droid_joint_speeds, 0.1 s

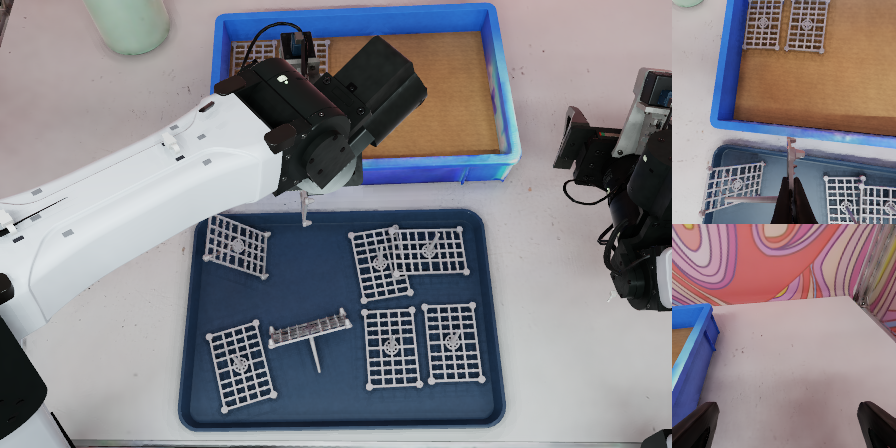R joints 2 98 26 54 8 4, 418 -313 103, 95 -11 -30, -12 -99 -2, 96. L joints -48 107 92 -59 -30 -49, 335 60 161, 52 17 -84, 13 -99 -12, 3. Camera -2 1 725, 41 3 -91, 1 -100 -3

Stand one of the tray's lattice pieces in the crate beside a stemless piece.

[0.00, 0.00, 0.00, 0.00, 0.00, 0.00, 0.00, 0.23, 0.38, 0.37, -0.04, -0.24, 0.43, 1.00]
